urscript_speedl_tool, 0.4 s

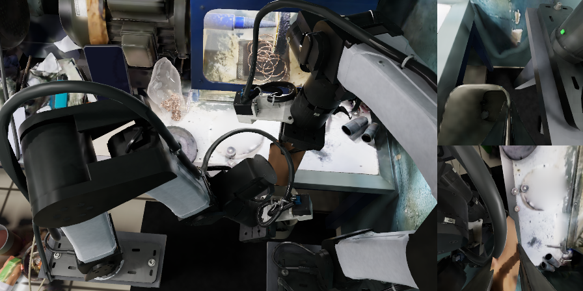R 121 535 277, -18 98 -5, 21 9 97, 22. L 127 688 170, 71 70 -13, -9 -8 -99, 4. Camera 680, 0 89 46, 100 0 0

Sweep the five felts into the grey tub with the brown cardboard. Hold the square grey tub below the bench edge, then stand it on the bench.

speedl(in_tool([0.018, -0.017, -0.091, -0.46, 0.22, -0.08]), a=5) # right
rq_move(255) # right
speedl(in_tool([-0.047, 0.014, -0.044, 0.00, 0.00, 0.00]), a=5) # left
rq_move(255) # left
